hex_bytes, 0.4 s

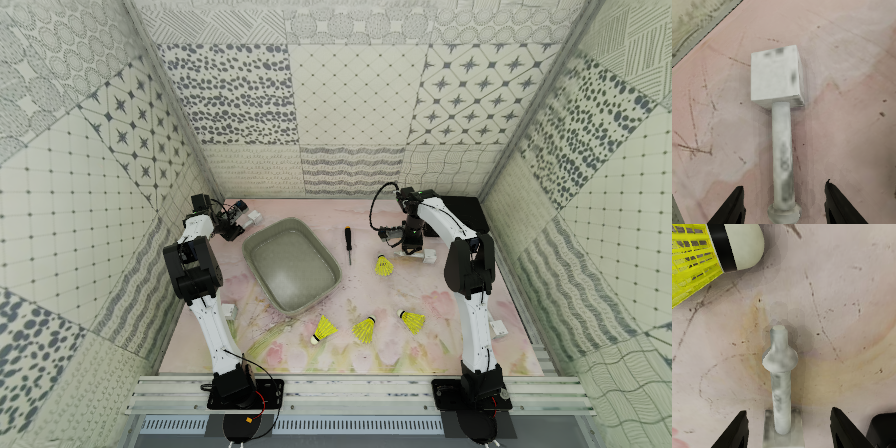R 261 802 556, 7 100 1, 12 -2 99, 52. L -391 811 658, 22 78 58, 76 24 -61, 50. Camera 863, 0 77 64, 100 1 0

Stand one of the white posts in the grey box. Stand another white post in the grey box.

7F17CE8F78227F07FC7317E481991B7F47FA7F2749
